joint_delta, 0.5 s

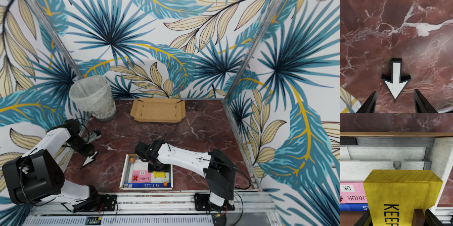R joints 64 102 78 -67 1 64, 144 -21 84, -1 -2 -100, -1 -100 2, 60. L joints 23 90 62 -61 1 51, 246 406 67, -1 0 -100, -49 -87 0, 51. Camera -38 -64 798, 62 -1 -78, -1 -100 1

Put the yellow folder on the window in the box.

R495512451574498490494 L500500500500500500501
